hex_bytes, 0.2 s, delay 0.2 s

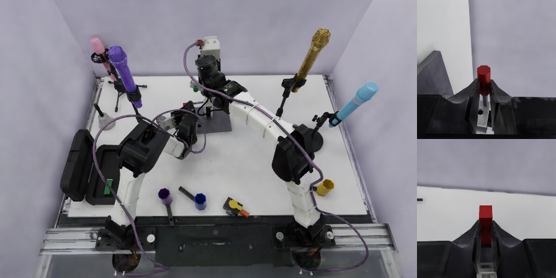R -13 659 685, -10 26 96, 99 0 10, 14. L -94 852 677, -25 15 96, -4 -99 15, 15. Camera 948, -1 86 51, 100 1 0

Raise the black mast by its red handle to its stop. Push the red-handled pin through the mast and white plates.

800800800800800800FFF7F67EC7F4800800800FFF
